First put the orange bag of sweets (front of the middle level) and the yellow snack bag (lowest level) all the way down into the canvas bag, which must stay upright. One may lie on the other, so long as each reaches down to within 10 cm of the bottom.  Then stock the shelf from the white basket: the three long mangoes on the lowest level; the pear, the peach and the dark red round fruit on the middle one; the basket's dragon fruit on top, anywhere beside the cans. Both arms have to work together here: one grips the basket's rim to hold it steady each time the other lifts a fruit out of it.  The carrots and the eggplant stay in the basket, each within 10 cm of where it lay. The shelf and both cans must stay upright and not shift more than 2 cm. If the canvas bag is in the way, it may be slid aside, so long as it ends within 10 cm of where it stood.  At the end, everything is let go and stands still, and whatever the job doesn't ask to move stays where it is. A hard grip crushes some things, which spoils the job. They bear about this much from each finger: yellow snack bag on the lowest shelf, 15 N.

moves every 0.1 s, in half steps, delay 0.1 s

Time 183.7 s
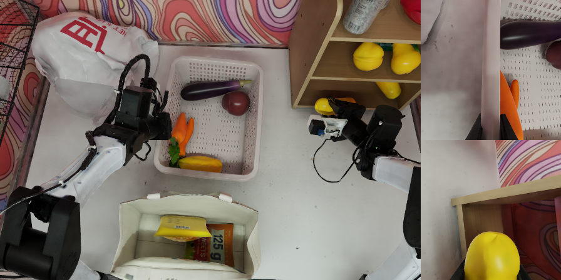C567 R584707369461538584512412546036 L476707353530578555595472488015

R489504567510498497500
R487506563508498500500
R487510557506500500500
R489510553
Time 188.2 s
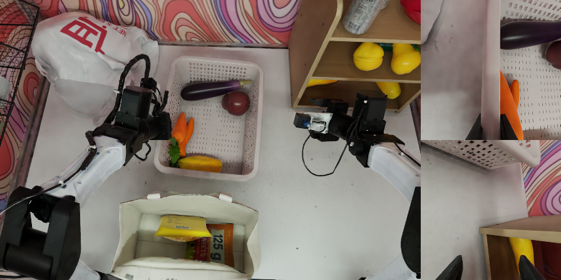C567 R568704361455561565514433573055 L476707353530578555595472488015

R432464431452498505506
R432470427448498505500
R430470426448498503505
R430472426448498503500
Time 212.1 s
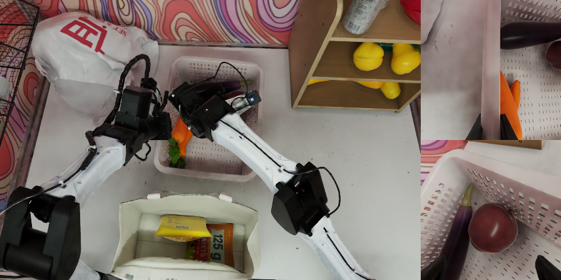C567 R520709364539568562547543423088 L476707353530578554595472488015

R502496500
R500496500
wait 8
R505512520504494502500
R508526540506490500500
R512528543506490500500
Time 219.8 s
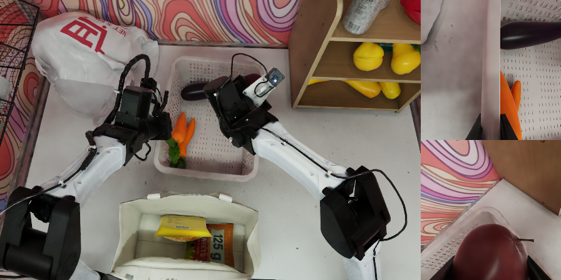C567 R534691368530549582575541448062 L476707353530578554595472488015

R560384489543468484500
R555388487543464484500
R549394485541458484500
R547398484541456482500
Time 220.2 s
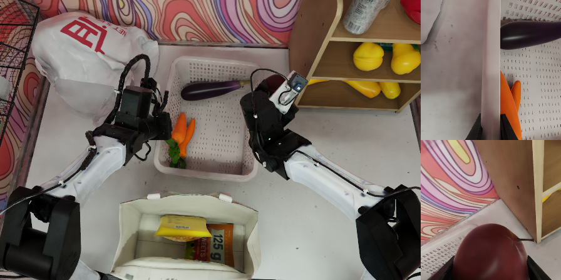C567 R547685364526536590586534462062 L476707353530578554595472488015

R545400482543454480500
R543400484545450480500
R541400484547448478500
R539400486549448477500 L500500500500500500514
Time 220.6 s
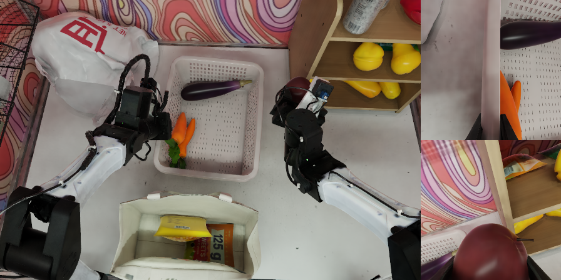C567 R560680360514525596595524480062 L476707353530578554595472488015

R537400488549446475500 L500500500500500500510
R538404494549448475500 L500500500500500498521
R542406498549450475500 L500500500500500498514
R538418508545458478500 L499480486492500500509
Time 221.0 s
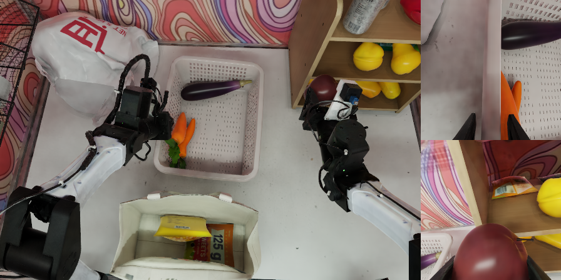C567 R574676359501513599599513497062 L476707353530578555595472488035

R535428516541464480500 L497460472486502503500
R515446527533470486500 L502430466490512503500
R504466536524476491500 L510398469502520500500
R496462542522482495500 L514386467510528497500
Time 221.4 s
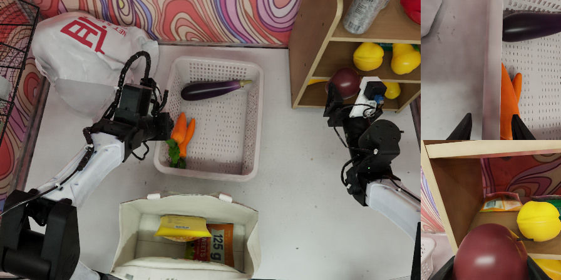C567 R585675363493505600600504506062 L475704350528582549596474489040

R489448549524484497500 L520394455512536497506
R485446555524486499500 L523406443510542499506
R482450547522488501500 L523424445508540500500
R482454547520488501500 L525426441508544500500
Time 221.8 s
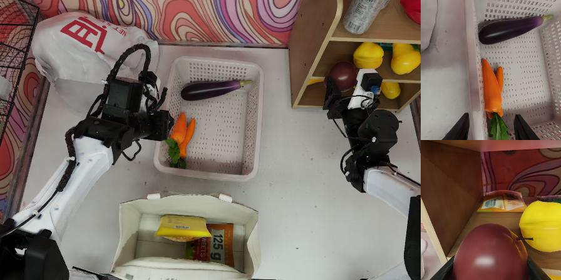C567 R586677370491504599600502509062 L477690345535580549593475474045

R483464555518490501500 L527426435508550500500
R484470545514490501500 L523440447506540500500
R484484539510490501500 L525438441506544500500
R486492533506490502500 L529438432506548500500
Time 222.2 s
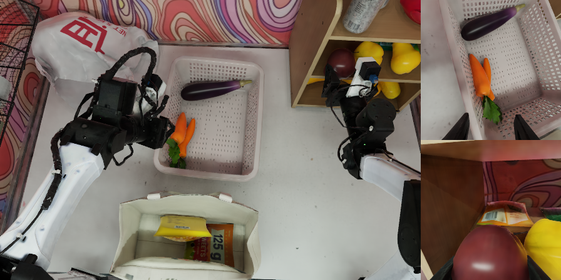C567 R585675377490498599599502510062 L479682338542579544587477457045

R484494537506490502500 L534432420506556500506
R484498539504490500500 L536426414508560500506
R483496527504490500500 L535426410508562500506
R485496515502490500500 L533432406508562500500
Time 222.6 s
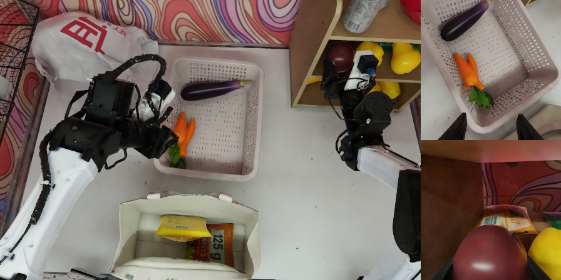C567 R585674382490497599599502510062 L482674329550579535576480438051

R484496507502490500500 L533436404506562500500
R484496505502490500500 L531438404506562500500
R484496505502490500500 L531438406506562500500
R486496505502490500500 L529440406506560500500
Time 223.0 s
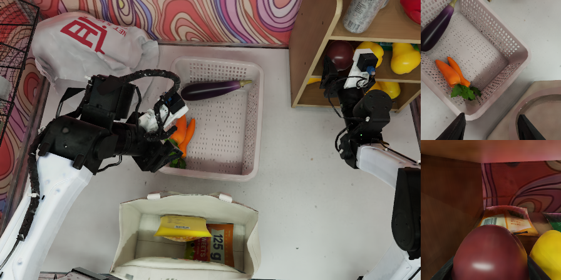C567 R585675383490496599599502510062 L486666318556579524556484419053

R486496505502492500500 L529444406506560502500
R488498503502492502500 L529450408506560502500
R490498501502494502500 L529460412508558502500
R494496498 L530472418510558501500
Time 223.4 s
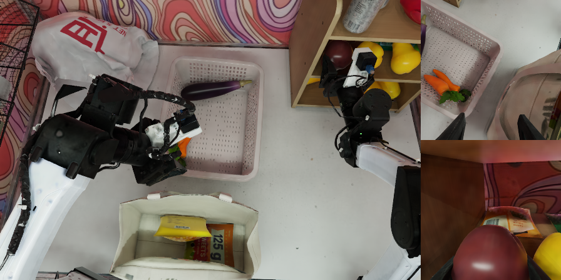C567 R584675384488496599599501512062 L490658307558580513532491406053

R496496498 L528486426508552502500
L525492435508546502500
L519494445508538500500
L512492457506528498500
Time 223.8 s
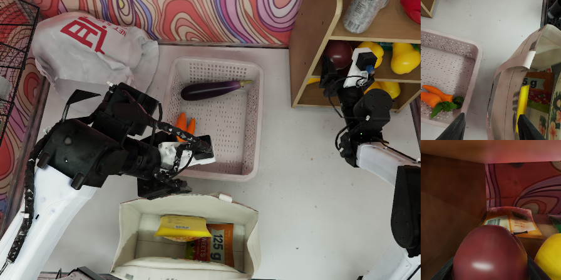C567 R584674384487496599599501514062 L494657298558582503509497400053

L508494464502522498500
L506496464500516498500
L506498462498516498500
L506500462498514498500
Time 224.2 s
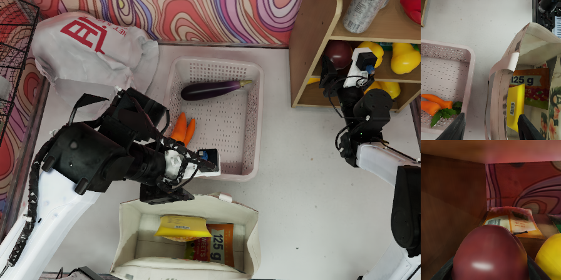C567 R584674384486496599599502514062 L496657294557582500500500400053

L504502464496514500500
L504504464496514500500
L502502470496510500500
L499502474496508498500
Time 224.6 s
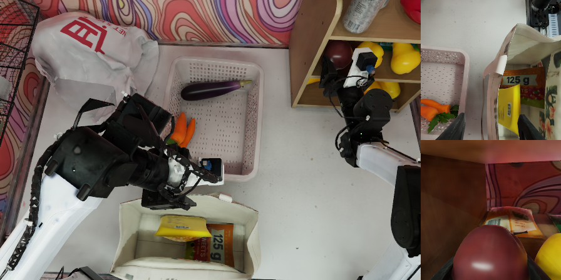C567 R584674384486496599599502514062 L497658292557582497494501400053

L497498478496506498500
L497498480496504498500
L499496482
L499496482
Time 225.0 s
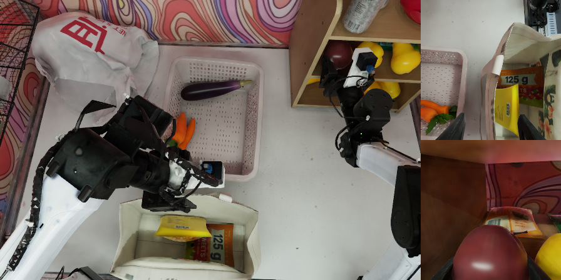C567 R584674384486496599599502514062 L497658291557582497493501400053

L499498482
L499498486
L501500490
L502500494
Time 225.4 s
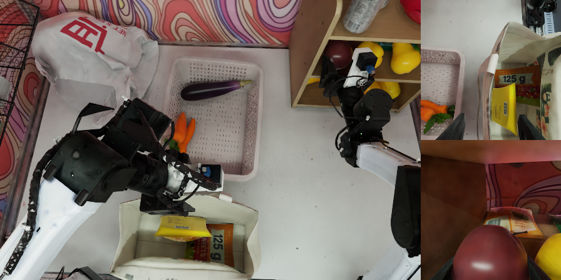C567 R584674384486495599599502514062 L496658289557582496493500400053

hold
hold
hold
hold
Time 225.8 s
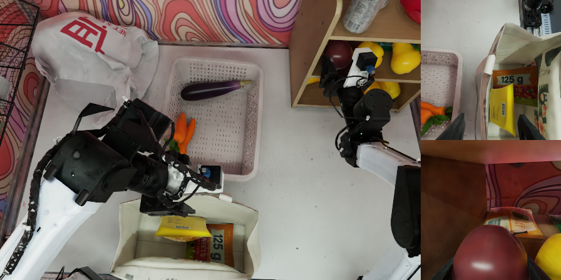C567 R584674384486495599599502514062 L497658289557582494492499400053

hold
R496502504
R494504506
R496504506
R496504506
R494502506500500498520
R494502506500500498520
R494502506500500498513
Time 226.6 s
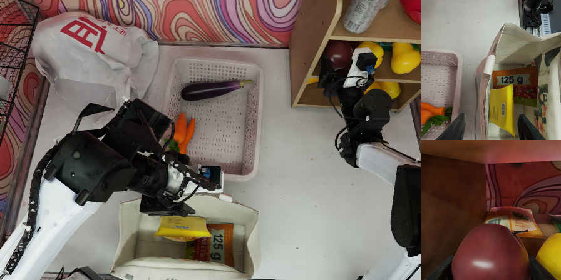C567 R584675384486495599599502514074 L497658289557582494492499400053

R496496504
R498492504
R500492502
R502494502
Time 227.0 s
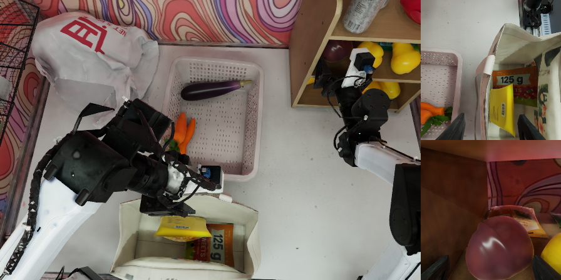C567 R583675385486495599599502514081 L497658288557582494492499400053

hold
hold
hold
hold
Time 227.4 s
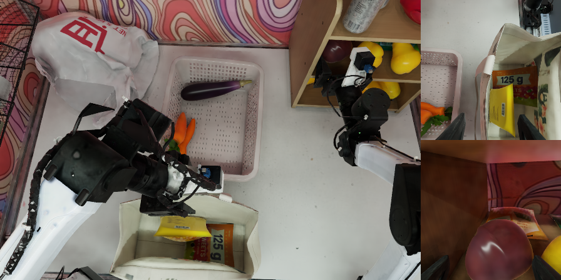C567 R583675385486495599599501514081 L497658288557582494492499400053

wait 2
R499498490 L504512506504500498500
R501494478 L507524510506498496500
R500492466 L507534510506498496500
R500488454 L507536512506498496500
R501484442 L502538506504498498500
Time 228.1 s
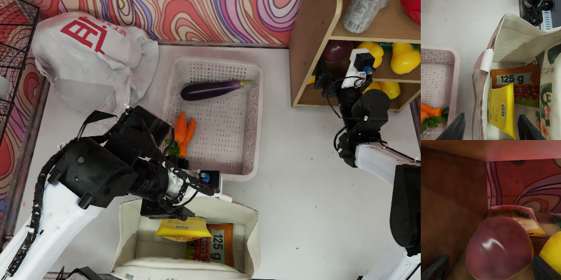C567 R583676383486496599599501514081 L496663288557582494492499400053

R501480438 L500542500502498500500
R501482434 L500526502
R501482434 L502510506
R500478426 L507498510
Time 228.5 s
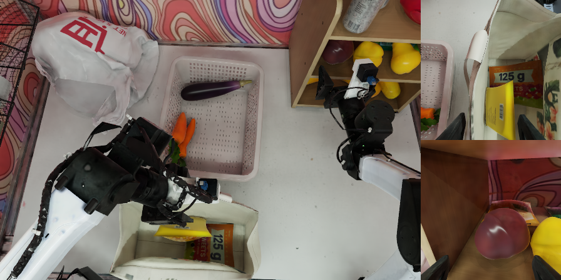C567 R583676375486499599599502514081 L495669287557582493492498400053

R500474420506500502500 L504498508
R500470414 L502500506
R499468412504500502500 L502500506
R500466414506500502500 L502500504
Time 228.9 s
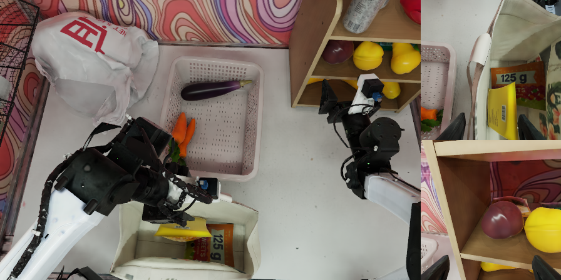C567 R584673364487499599599502514081 L496669287558581495492499400053

R498470416 L500500504
R497490442 L500500502500498502494
R498508466 L500502502500498502494
R499522484 L500502502500498502488
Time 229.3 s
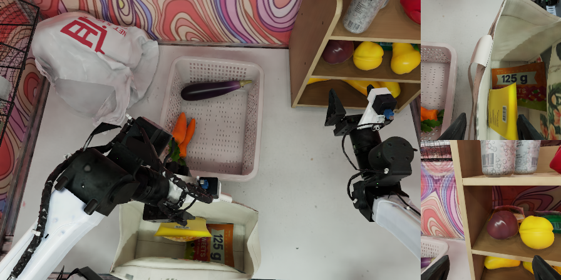C567 R584665354487493599599501513081 L496669287558581495492499400050

R499528488494498500500 L498500502500500502488
R499526486 L498500502500500500488
R499524488 L500500502500500500488
R497516490 L500500502500500500488
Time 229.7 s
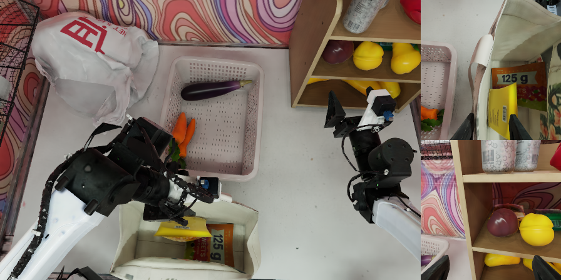C567 R584668353487495599599502513081 L496669288558582495493499400032

R500500494 L500500502500500500488
R500496496 L500500502500500500488
R500492498 L500500502500500500488
R500492498 L500500502500500500491
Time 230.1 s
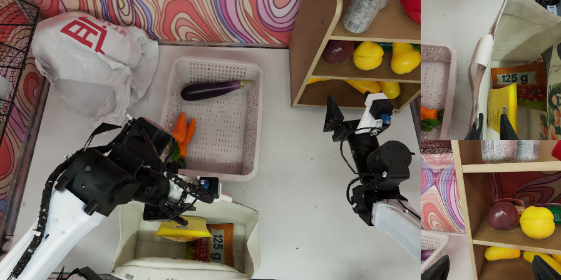C567 R584670352487497599599502513081 L496669288558582496493500400014

R498492498 L500500498498500500493
R498494498 L498502496498500502495
L500502496498502502495
L498502496498500500495
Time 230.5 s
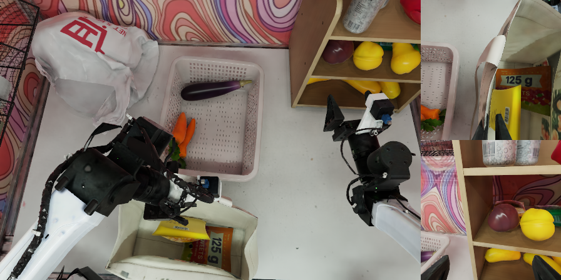C567 R583669352486495599599502514081 L496669288558581496493500400006

L498502498498500500495
L524494509498490500504
L549486517498480498500
L571486522498476498500
L579488526500476496500
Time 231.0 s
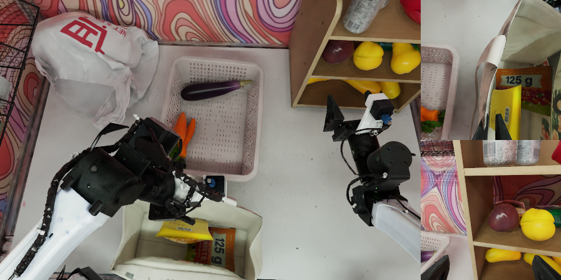C567 R583669352486495599599502514081 L500668288557582497495499400006

L582488530502474496500
L580488532504474494500
L582486534504472494500
L584486536506472494500
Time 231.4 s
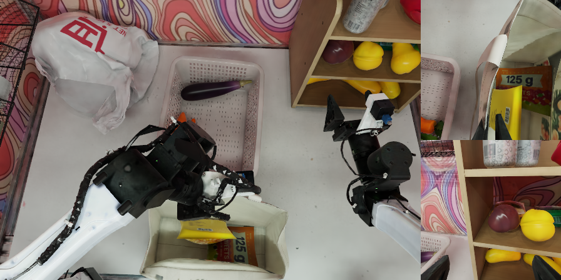C567 R583669352486495599599502514081 L511669289556583499503498400006

L582490530506478494500
L579498524506482494500
L555496519504486494500
L535494518504488494500
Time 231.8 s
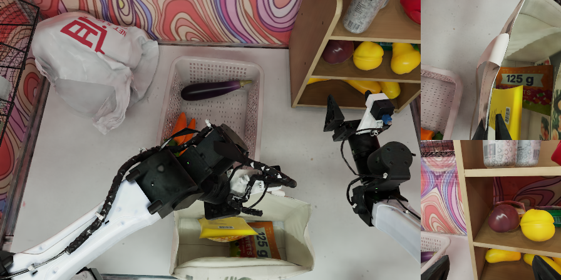C567 R583669352486495599599502514081 L522670291555583504509498400006

L521492517504492494529
L517492515504494494529
L517492515506494494517
L517488515508496494500
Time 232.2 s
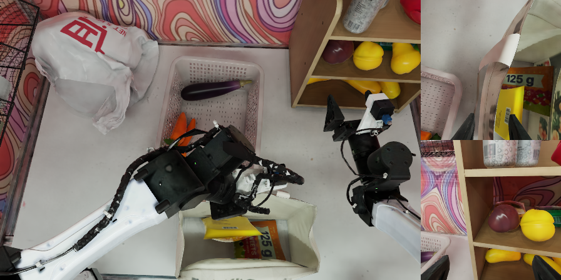C567 R583669352486495599599502514081 L524670291555584504512497401034

L515488513508498494500
L511490509506498494500
L498476498500500500500
L485462489494500508500
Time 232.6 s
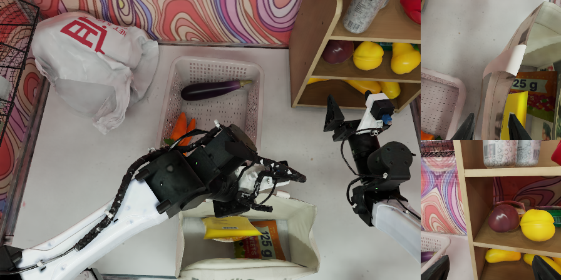C567 R583669352486495599599502514081 L525669293557582507514499401034

L481446485492500508500
L477452483493500510500
L475474481491500513500
L481486485493502512500
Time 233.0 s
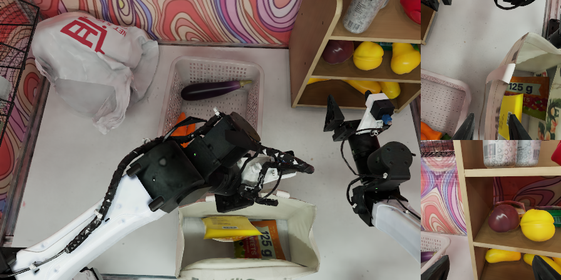C567 R583669352486495599599502514081 L526658293558581509514500401034

L485494489493502510500
L490492493494502506500
L492492492496502504500
L492492492
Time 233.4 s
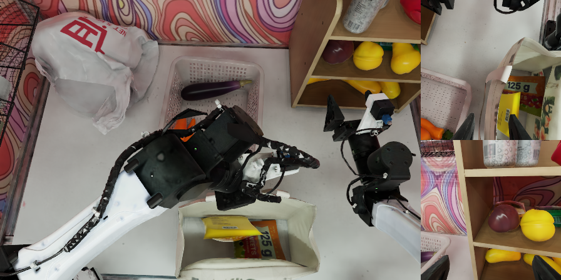C567 R583669352486495599599502514081 L526654293558581508514500401034

L494492494498502504500
L494494494
L494494494498502504500
L492498494
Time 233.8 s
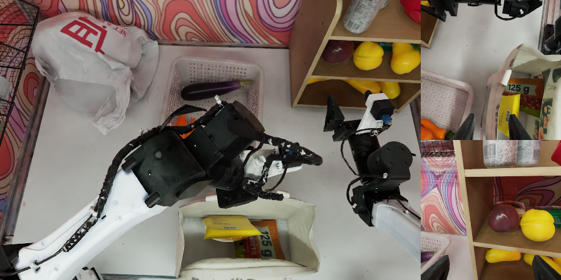C567 R583669352486495599599502514081 L527651294559580509514501401034

L492504492
L492508492496502506500
L492510492496502506500
L492510492496502504500
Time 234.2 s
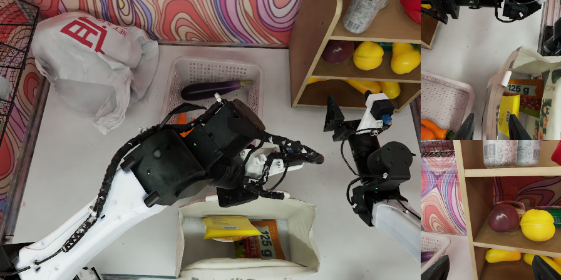C567 R583669352486495599599502514081 L527650294559580509514501401034

L490508493496502504500
L492508492
L492506492
L496504494
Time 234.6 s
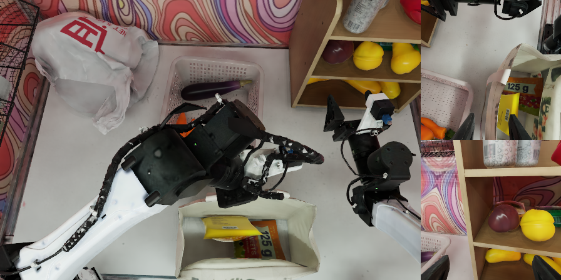C567 R583669352486495599599502514081 L526651294558581508514500401034

L498502496
hold
hold
hold
